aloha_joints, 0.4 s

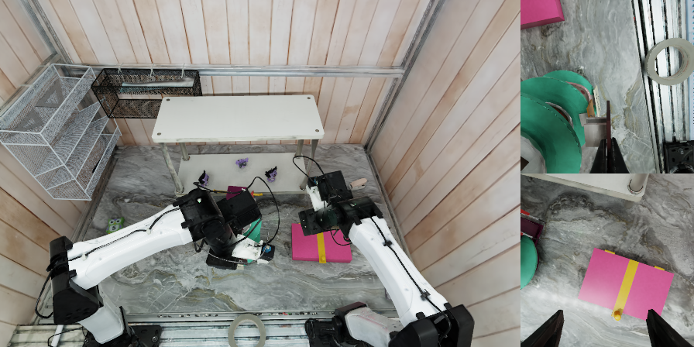R joints 15 67 60 -56 1 0, 268 -237 185, 43 10 -90, 24 -97 0, 77. L joints -62 98 97 -80 4 40, 150 -4 208, 1 -17 -99, -98 22 -5, 2. Camera -118 -57 882, 63 -2 -78, -2 -100 1
[-1.076, 1.714, 1.695, -1.392, 0.071, 0.703, 0.03, 0.255, 1.177, 1.054, -0.981, 0.020, 0.006, 0.83]

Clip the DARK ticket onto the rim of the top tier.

[-1.072, 1.737, 1.725, -1.413, 0.092, 0.713, 0.00, 0.255, 1.177, 1.054, -0.981, 0.020, 0.006, 0.84]
